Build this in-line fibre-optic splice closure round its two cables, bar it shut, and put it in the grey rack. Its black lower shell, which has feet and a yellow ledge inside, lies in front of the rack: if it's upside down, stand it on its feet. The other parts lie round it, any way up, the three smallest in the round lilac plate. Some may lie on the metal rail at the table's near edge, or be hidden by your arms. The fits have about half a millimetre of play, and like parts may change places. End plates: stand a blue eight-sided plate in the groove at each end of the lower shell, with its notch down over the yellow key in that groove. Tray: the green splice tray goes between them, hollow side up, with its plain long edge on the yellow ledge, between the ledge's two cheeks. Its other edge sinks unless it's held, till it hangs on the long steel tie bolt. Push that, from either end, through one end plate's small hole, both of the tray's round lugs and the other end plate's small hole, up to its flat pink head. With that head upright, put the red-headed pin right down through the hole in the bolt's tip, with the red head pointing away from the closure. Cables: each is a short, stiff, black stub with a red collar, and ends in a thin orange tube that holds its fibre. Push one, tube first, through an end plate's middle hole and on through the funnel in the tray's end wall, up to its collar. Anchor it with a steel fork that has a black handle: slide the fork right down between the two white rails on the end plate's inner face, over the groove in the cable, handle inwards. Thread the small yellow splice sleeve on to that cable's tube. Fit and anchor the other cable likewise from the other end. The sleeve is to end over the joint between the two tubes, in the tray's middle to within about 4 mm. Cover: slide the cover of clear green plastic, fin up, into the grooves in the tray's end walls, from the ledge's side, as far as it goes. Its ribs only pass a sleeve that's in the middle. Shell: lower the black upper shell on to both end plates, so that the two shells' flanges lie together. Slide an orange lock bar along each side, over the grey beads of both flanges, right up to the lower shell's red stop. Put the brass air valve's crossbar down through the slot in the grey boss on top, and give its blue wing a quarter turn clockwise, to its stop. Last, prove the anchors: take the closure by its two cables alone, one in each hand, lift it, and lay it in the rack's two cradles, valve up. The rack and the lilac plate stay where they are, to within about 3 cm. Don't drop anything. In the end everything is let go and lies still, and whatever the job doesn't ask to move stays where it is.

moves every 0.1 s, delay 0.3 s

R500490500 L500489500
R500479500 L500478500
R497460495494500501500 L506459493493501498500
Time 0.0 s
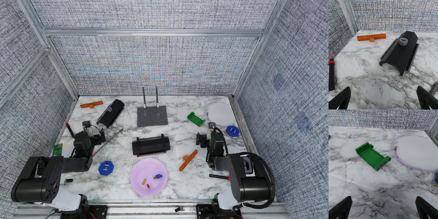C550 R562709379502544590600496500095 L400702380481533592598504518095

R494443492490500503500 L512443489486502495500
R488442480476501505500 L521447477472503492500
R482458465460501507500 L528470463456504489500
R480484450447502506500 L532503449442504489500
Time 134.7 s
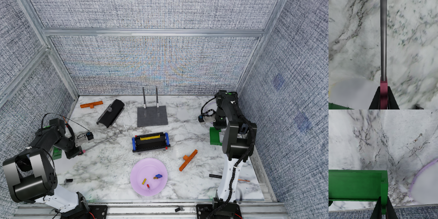C550 R577707385507600500512500599007 L390711349515598514559503419009

R422457472508554511495 L515511491498520493492
R420461476512555513495 L520511493497512493492
R417469478512555515495 L521511494497507494492
R416478481510554517495 L521512494496504494492
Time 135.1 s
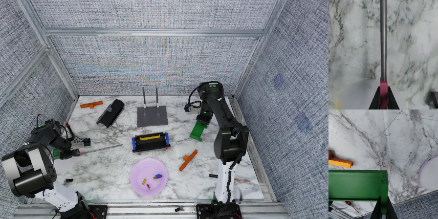C550 R551689380506600502552495586007 L387713347520598508526503404009

R416493486505550516495 L519511493496503494492
R418505489501547514495 L515509493496501494492
R426518492495537507495 L512508493496501494492
R432529496491529501495 L512508492496501495492
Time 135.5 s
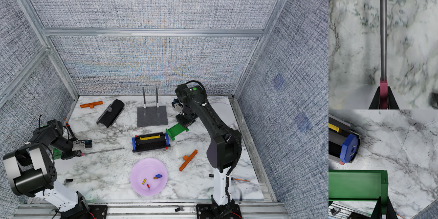C550 R528684373501600508582495557007 L388714347521598507520503402009

R448535496492517499495 L512508492496501495492
R463536491494508498495 L512508492496500495492
R479527490497503500495 L512507492496500495492
R484520496 L512507492496501495492
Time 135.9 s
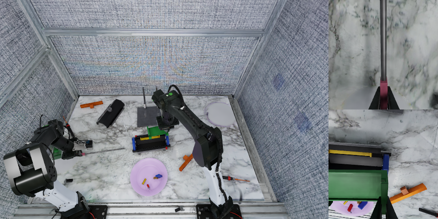C550 R501692370499600504597500522007 L389714347521597508519504402009

R488517501502500503495 L512507492495501495492
R489513503503500503495 L512507492496501494492
R489505503504499504495 L512507492496501495492
R489500502504499504495 L512507492496501495492
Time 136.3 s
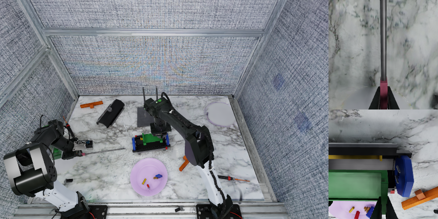C550 R496703367503600497598498518007 L389714347521597508519504402009

R490496501503498503495 L512507492495500495492
R490492501503498503495 L512507492495500495492
R491492500503498503495 L512507492495501495492
R491492500503498503495 L512507492495501495492
